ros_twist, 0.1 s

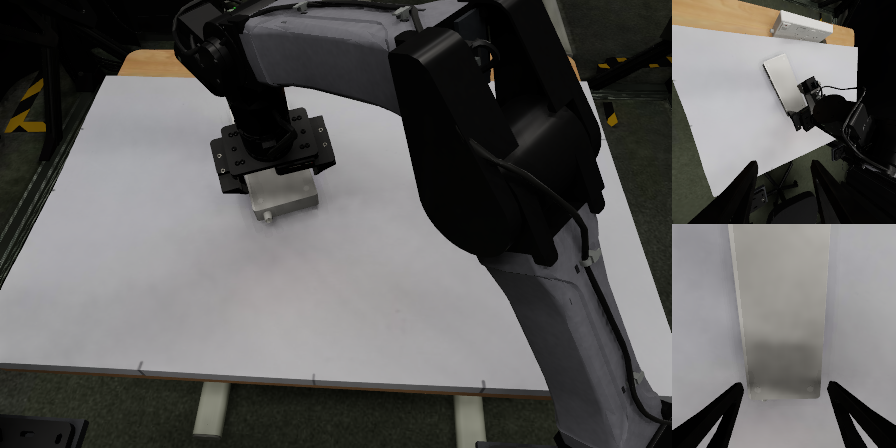R 344 29 54, 24 2 -97, 31 -95 5, 91. L 332 205 280, 23 -46 -86, -13 -89 44, 57. Camera -76 -89 552, 57 6 -82, 6 -100 -4

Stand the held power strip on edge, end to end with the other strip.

right_twist: {linear: {x: 0.002, y: -0.001, z: -0.024}, angular: {x: 0.00, y: 0.00, z: 0.00}}
right_gripper: {position: 0.092}
left_twist: {linear: {x: 0.000, y: 0.000, z: 0.000}, angular: {x: 0.00, y: 0.00, z: 0.00}}
left_gripper: {position: 0.056}
